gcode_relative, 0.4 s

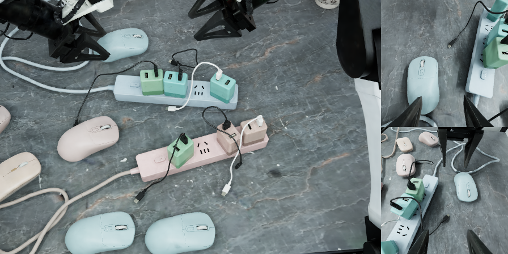R 446 -76 110, -7 83 -56, 99 12 5, 46. L 451 107 70, 5 -72 -69, -99 -11 4, 57. Camera -119 -12 724, 50 -4 -87, -9 -100 0

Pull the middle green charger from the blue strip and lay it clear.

T1 G91 G1 X-25.6 Y5.3 Z11.1 A-7.7 B0.2 C-5.5 S47.6
T2 G91 G1 X-40.2 Y-12.5 Z1.3 A-4.3 B-1.2 C-6.5 S55.6
